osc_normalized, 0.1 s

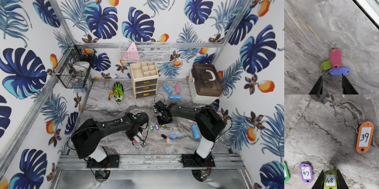R 265 -103 29, 12 2 -99, 24 -97 1, 21. L 151 108 57, 0 -1 -100, -64 77 0, 33. Camera -131 62 892, 62 -1 -79, -1 -100 0

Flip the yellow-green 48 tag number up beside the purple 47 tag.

[0.001, -0.002, -0.001, 0.000, 0.000, 0.000, 0.71, 0.000, 0.000, 0.000, 0.001, -0.004, 0.000, 0.31]
